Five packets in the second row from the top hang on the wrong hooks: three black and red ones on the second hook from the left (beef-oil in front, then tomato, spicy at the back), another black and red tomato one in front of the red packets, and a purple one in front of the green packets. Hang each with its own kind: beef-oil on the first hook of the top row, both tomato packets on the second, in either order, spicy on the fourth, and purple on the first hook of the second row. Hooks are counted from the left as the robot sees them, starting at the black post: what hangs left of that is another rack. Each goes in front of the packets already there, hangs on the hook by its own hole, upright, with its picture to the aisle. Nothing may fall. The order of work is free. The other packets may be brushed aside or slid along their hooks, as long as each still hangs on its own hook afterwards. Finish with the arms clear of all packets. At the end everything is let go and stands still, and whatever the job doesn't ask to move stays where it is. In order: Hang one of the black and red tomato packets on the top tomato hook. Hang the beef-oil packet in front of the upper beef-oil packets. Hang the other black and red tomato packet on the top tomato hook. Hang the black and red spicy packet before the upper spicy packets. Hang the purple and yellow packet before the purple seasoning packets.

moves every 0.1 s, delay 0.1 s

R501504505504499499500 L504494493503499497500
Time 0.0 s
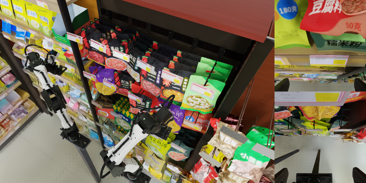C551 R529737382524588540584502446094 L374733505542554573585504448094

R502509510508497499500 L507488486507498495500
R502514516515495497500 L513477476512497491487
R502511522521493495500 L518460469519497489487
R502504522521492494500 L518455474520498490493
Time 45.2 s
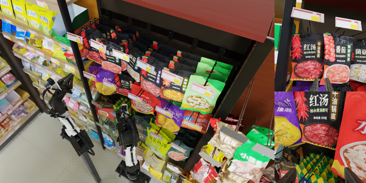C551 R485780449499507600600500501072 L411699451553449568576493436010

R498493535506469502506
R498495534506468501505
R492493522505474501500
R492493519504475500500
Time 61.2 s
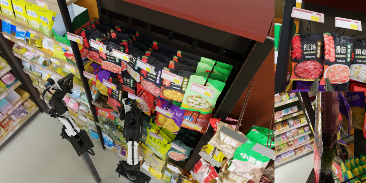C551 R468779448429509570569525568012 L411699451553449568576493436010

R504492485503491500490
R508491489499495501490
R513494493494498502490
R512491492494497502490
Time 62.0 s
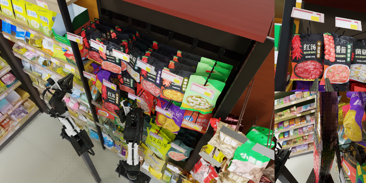C551 R464776441416507554554526580012 L411699451553449568576493436010

R509487496
R509488498501503500490
R510488498501503500490
R510488499501504500490
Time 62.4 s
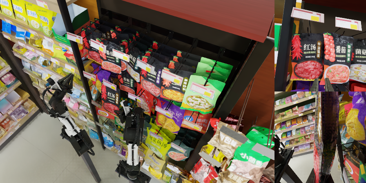C551 R464775440415507553552527581012 L411699451553449568576493436010

R510488499501504500490
R510489499502504500490
R510489500502504500490
R510490502503504499490
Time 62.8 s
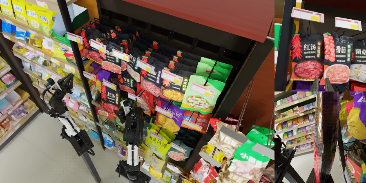C551 R464775438415508552552530580012 L411699451553449568576493436010

R509490503504504499490
R507491504505504499490
R506492506506504499490
R503494505505503499490
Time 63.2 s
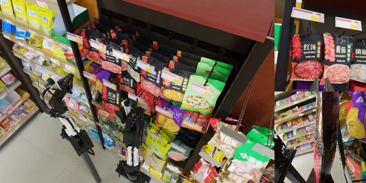C551 R467773439417507555555527579012 L411699451553449568576493436010

R497500502
R495502501
R495503501
R495503501
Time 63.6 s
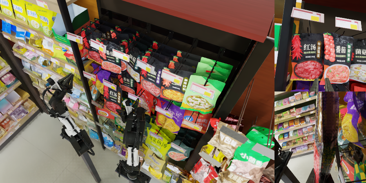C551 R468772439418506556556525579012 L411699451553449568576493436010

R496503500
R496503499
R496504499
R497504499
